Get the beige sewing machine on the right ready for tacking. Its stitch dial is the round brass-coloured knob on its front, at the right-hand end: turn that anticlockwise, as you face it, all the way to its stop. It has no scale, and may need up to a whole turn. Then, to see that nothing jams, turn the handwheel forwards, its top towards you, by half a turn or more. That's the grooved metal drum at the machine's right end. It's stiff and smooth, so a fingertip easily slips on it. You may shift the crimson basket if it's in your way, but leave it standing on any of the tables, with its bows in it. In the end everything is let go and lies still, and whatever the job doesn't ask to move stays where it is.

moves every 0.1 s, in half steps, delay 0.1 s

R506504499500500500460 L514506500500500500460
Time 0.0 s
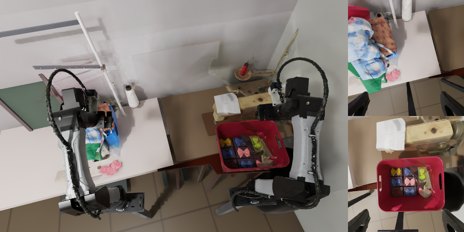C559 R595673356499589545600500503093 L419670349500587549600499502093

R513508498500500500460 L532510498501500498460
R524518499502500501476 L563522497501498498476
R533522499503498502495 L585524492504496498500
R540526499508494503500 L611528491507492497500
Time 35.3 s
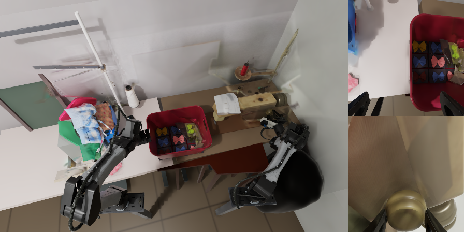C559 R649762414484501599533406506050 L449724355505584554597483518092

R500500500501500498516
R500500500501500498515
hold
hold
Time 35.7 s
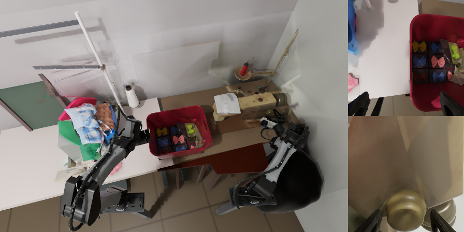C559 R649762414484501599532405506064 L449724355505584554597483518092

hold
R502496489
R505492477
R508486456492500502510
R512482439483500504510
R528466432475502529524
R537456436471506555519
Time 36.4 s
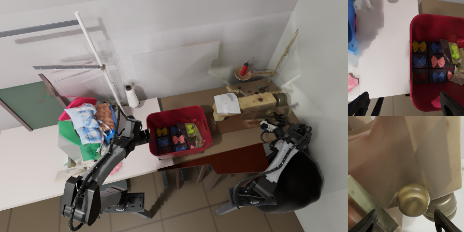C559 R648764407484506599535407512078 L449724355505584554597483518092

R539450460472510579510
R531458479472512598500
R523468498474514611500
R517474503472516617500
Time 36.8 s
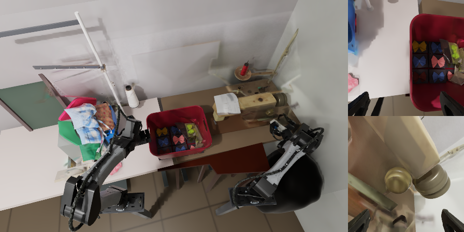C559 R654759401487514598564425519092 L449724355505584554597483518092

R518468509475520621500
R526456516476522619500
R531448522477526620500
R534446525479528618500
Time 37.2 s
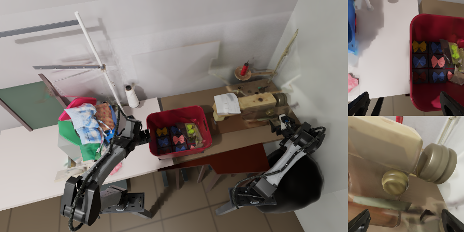C559 R656758402487520597597481517092 L449724355505584554597483518092

R533450527479530618500
R533454530477530617500
R530454535477530617500
R528450538477532617500
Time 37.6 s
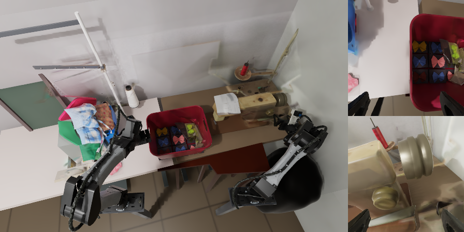C559 R660756405489524597596529504092 L449724355505584554597483518092

R525450544477532617500
R525450544478534616500
R525452546478534608500
R524456545476532603500
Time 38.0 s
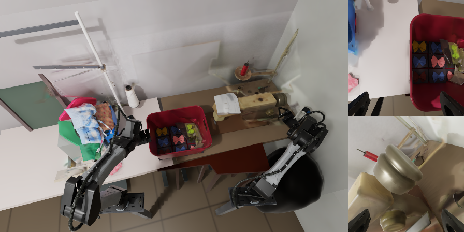C559 R664754411490529595565574485092 L449724355505584554597483518092

R520464543478530590500
R516472538479526579500
R512488531481522566500
R509498524482518555500
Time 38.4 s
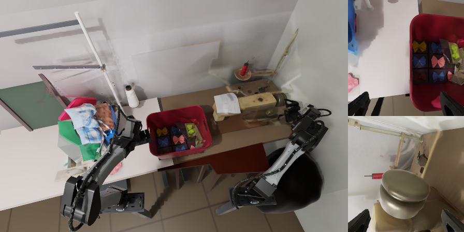C559 R668747420490533594525592471092 L449724355505584554597483518092

R504510517484514542500
R501518510484510533500
R498516503489506521500
R499508502493504512500
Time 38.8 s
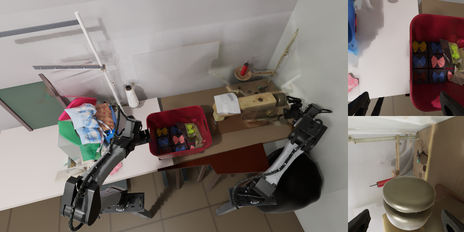C559 R669748422489537592508593464092 L449724355505584554597483518092

R500502500496502507500
hold
R501496503
R501496503
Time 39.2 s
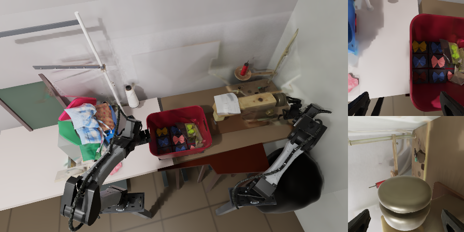C559 R669749422489538592506593463092 L449724355505584554597483518092

R502496501
hold
hold
hold
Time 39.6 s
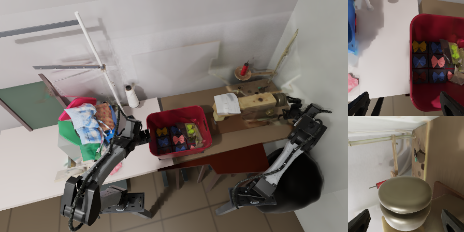C559 R669749422489538592505592462092 L449724355505584554597483518092

hold
R497500508497504498500
R496502514491506495500
R494504522485510493500
